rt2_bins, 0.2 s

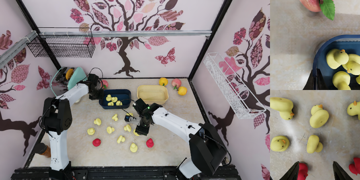R 235 -91 81, 6 20 -98, 96 -27 0, 63. L 501 205 51, 34 -10 -93, 2 -99 12, 6. Camera -64 -53 796, 65 -1 -76, -2 -100 0

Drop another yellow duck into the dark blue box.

0 128 129 126 128 128 130 82 128 128 128 128 128 128 255
